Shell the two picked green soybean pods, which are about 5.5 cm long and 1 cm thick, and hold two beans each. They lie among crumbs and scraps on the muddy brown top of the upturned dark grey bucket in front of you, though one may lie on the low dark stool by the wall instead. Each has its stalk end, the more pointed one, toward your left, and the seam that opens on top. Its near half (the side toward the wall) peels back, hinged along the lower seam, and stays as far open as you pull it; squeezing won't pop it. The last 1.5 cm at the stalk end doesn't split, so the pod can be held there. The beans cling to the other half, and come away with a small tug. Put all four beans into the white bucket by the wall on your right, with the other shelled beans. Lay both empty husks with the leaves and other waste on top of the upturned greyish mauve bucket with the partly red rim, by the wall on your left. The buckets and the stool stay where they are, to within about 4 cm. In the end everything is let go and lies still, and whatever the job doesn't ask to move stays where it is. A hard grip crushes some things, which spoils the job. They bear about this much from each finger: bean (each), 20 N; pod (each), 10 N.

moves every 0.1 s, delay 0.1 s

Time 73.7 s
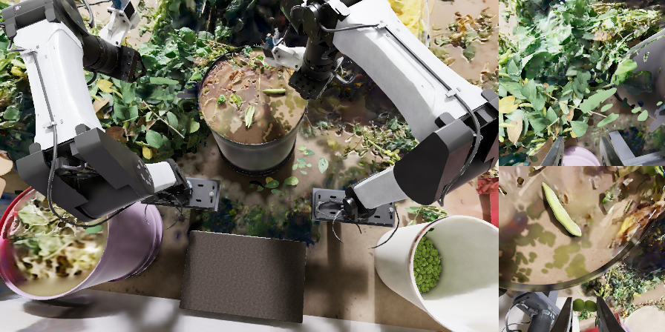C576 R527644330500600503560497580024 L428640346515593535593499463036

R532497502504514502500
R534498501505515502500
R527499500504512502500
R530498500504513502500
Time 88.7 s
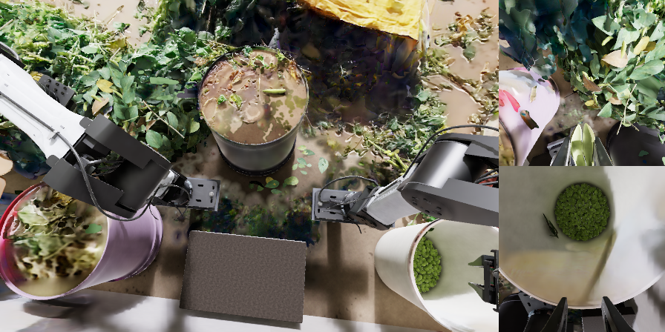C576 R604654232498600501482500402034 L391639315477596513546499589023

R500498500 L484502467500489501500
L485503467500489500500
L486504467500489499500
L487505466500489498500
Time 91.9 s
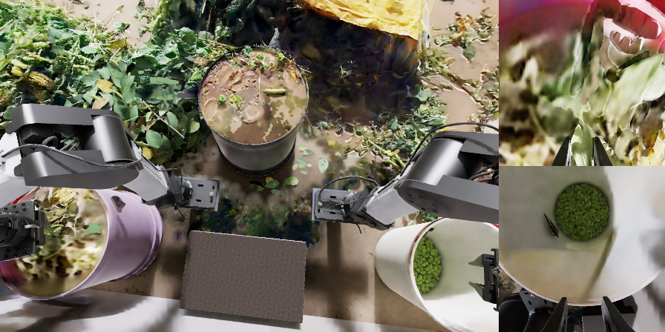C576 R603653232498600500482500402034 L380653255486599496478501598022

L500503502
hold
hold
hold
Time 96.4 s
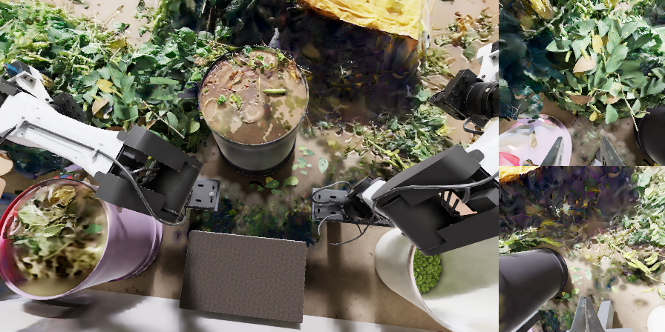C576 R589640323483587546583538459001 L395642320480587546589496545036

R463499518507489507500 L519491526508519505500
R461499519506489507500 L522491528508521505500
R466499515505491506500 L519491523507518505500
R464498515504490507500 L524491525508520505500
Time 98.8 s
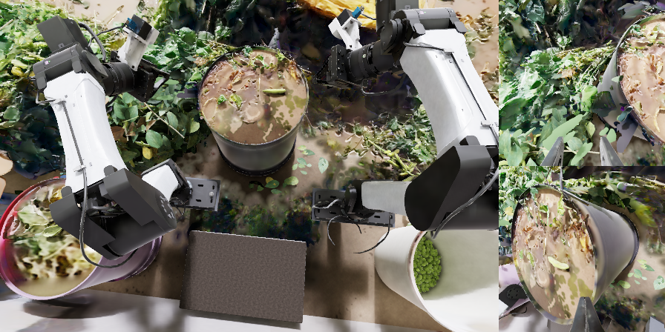C576 R528643337439577517579560511001 L443641345543572555579500439036

R475496503500495506500 L538494506506520497500
R488494504501499505500 L540493506507522497500
R493493503502500505500 L532493505506517497500
R493494502502499504500 L535494504506519496500
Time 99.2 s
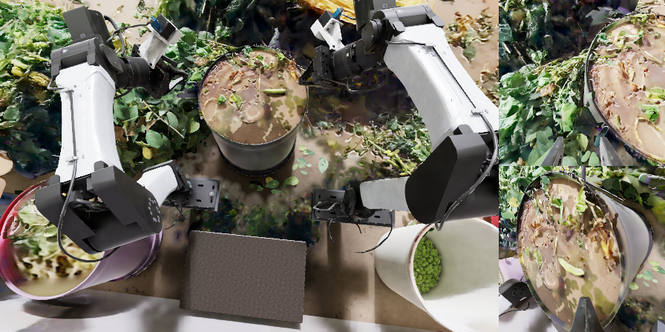C576 R522644338436576512577562514001 L455642346555570545564499423036

R494494501502499504500 L537492504506520496500
R494495501501499504500 L531492504506517496500
R495495501501499503500 L535491502506518496500
R496496500 L537489502507519496500
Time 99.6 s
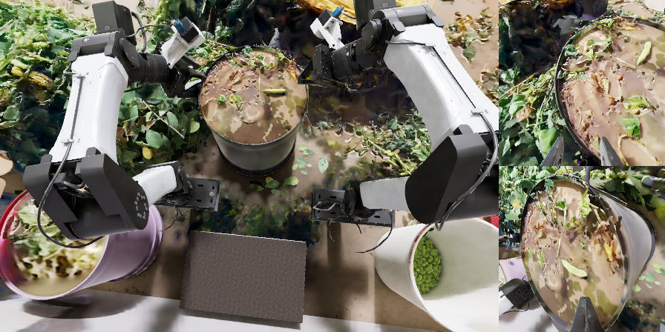C576 R521643338435575513576564514001 L465644345564569534549497413036

R497498500 L532489502506516496500
L535489500505517495500
L537489499505518495500
L533488500506516495500
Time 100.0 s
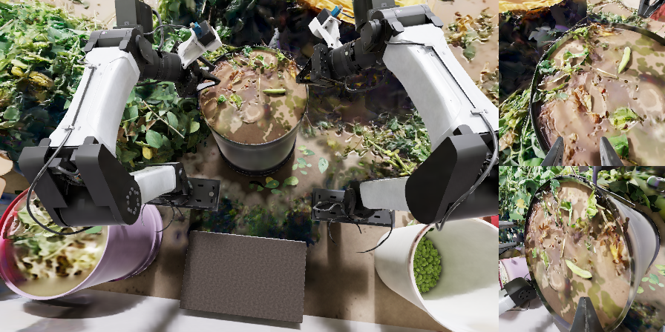C576 R520642338434574512575565515001 L474645344570568523534496406036

L535489498505517495500
L532489498505515495500
L533489498505516495500
L525488499505511495500
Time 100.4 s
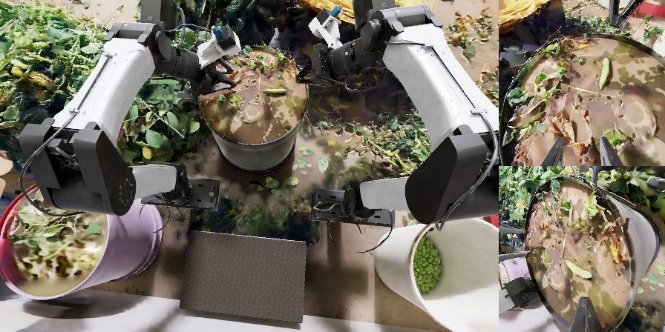C576 R520642338434574512575565515001 L484646342574566510518496402036

L521488501505509495500
L520488501504509495500
L520489500504509495500
L520489500504509495500
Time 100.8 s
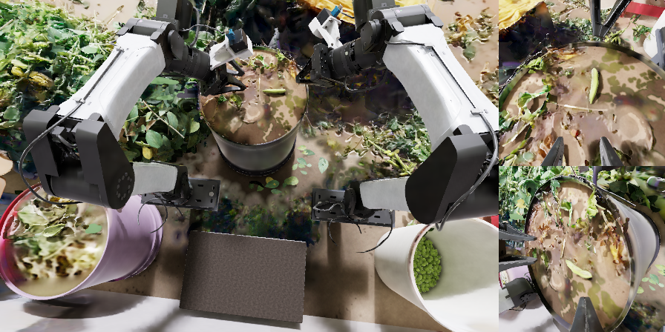C576 R520642338434574512575565515001 L490647340575566504508496400036

L517488500504507495500
L516488501504507495500
L515488502503507495500
L515488502503507495500
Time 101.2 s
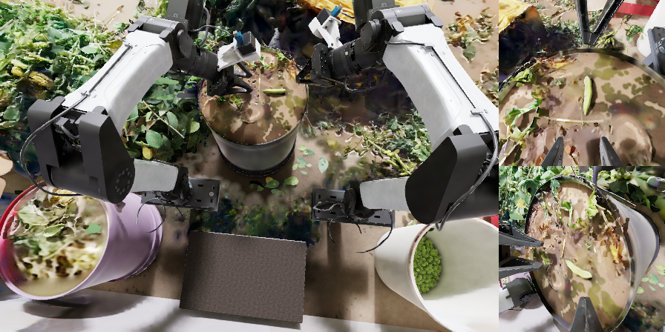C576 R520642338434574512575565515001 L494647339576565499502496400036

L514488501503506495500
L511488500503505495500
L509487501503503495500
L507488502503503496500
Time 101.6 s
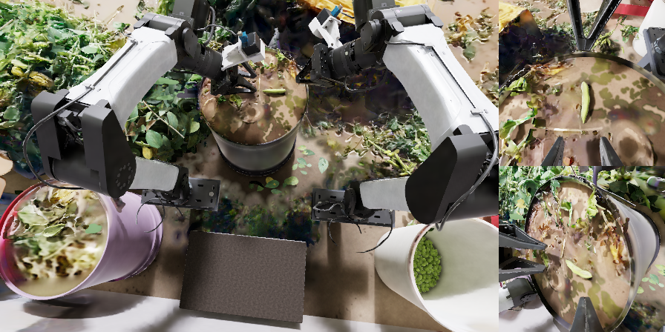C576 R520642338434574512575565515001 L496647339577564496498496400036

L507488502503502496500
L507488502503502496500
L506488502503502496500
L505489502502502497500
L503492502502501498500
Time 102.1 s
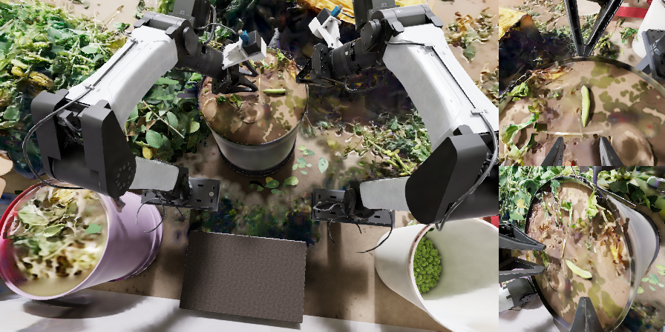C576 R520642338434574513575565515001 L497646339578563496497498400036

L502496500
hold
hold
hold
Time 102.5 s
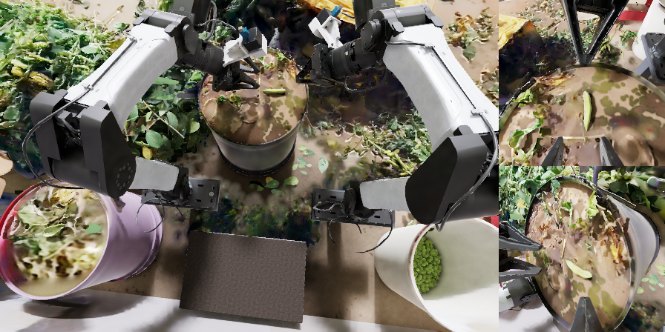C576 R520642338434574513575565515001 L498644340579561496496499400036

hold
R498504500 L505506498500499500483
R494508501500499500500 L510511496500499500483
R492512501 L513515495499498500491
R491517501500498500500 L512514497499497500500
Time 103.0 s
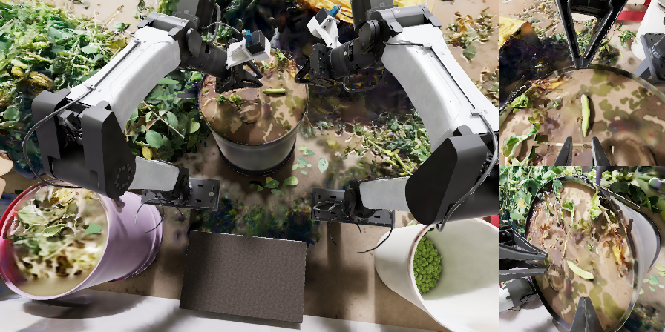C576 R519642338434574513575565516001 L500646338579561495494499400020

R495517500 L510512501501496501500
R498515500 L507511503502496501500
R500512501 L503512504502496502500
R500512500497501500500 L500512505501496502500
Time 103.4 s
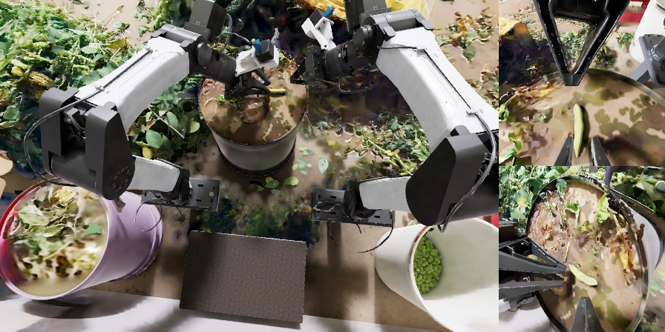C576 R517643339433573513574564519001 L504649337580560494494498400020

R500512499496501500500 L498512505501496502500
R501513498496501500500 L497514504501496502500
R501511498496500499500 L497513503500497503500
R500507499 L496513503500497503500
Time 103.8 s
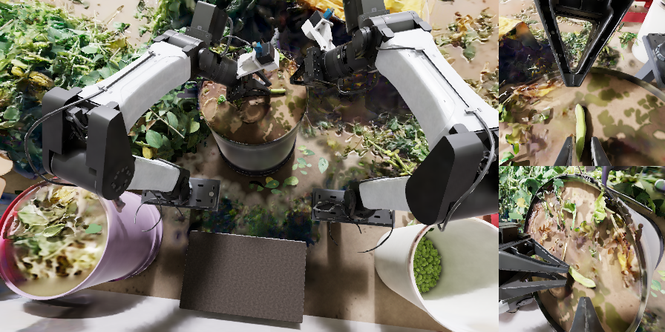C576 R517645339433573513574565518001 L504651337580559495495499400020

R500503500 L495513504500497503500
L494513503500497503500
L494513502499497503500
L495511502500498503500
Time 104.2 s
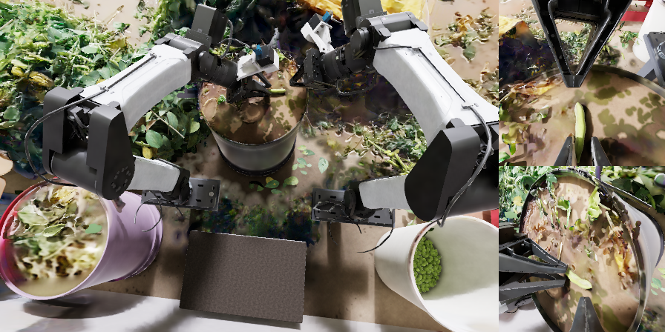C576 R517647339433574511574565517001 L504652337580559496495500400020

L496509503500498503500
L496509503500498503500
L496509502499498503500
L496509502499498503500
L497507502499498502500
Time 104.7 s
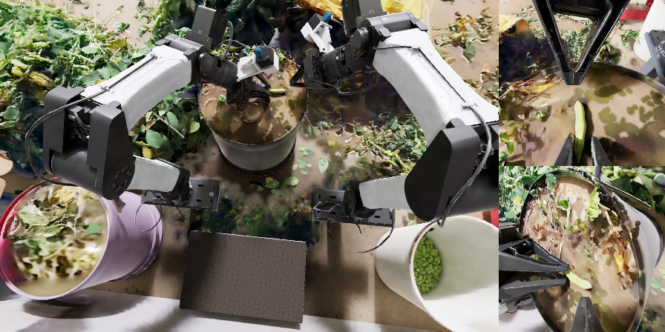C576 R517647339434574511575565517001 L504653337580560496495500400020

L497506502
L497505501
L497505501
L497505501499498502500
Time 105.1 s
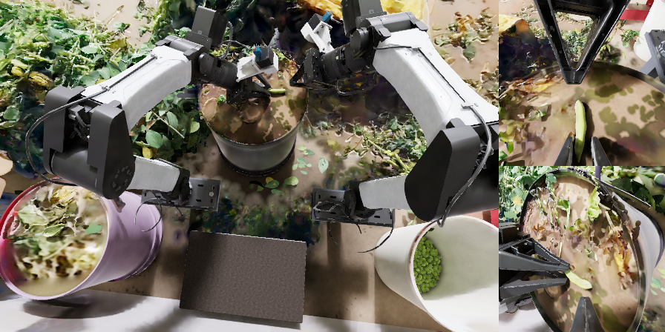C576 R517647338434574511575564517001 L504654337580559496495500400020

L496500502499498503500
L494494503500498503500
L492488503500498503500
L490483504
L490478504
L491474502
L495477501502502498500
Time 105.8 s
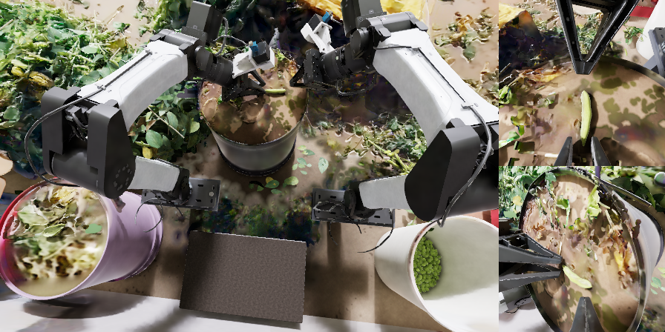C576 R517647338434574511575565516001 L501652339578563498499498400020

L498482498502503498500
L501485497502503497500
L502484498502503497500
L503484499502502497500
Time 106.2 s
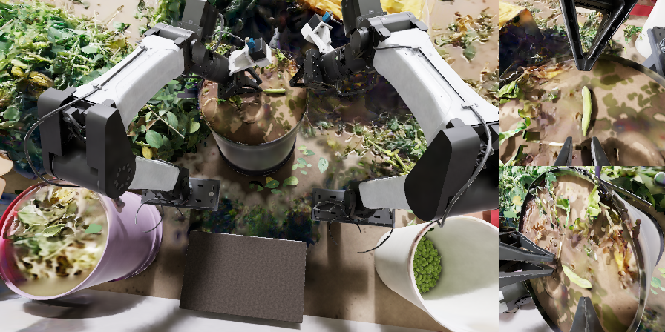C576 R517647338434574511575564516001 L499651339577564497499497400020

L503484500503502496500
L503486500502502496500
L503489498501501497500
L502491498
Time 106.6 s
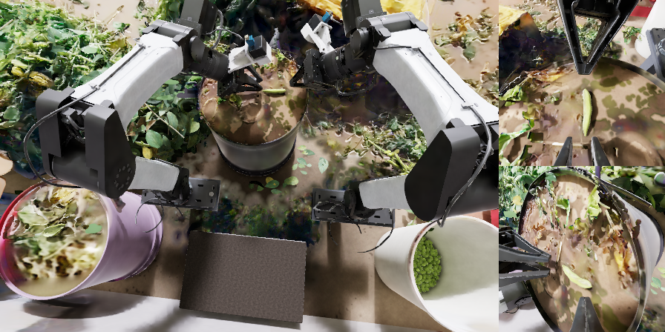C576 R517647338434574511575564517001 L499649339578563497498498400020

L502494498
L501498499
hold
hold
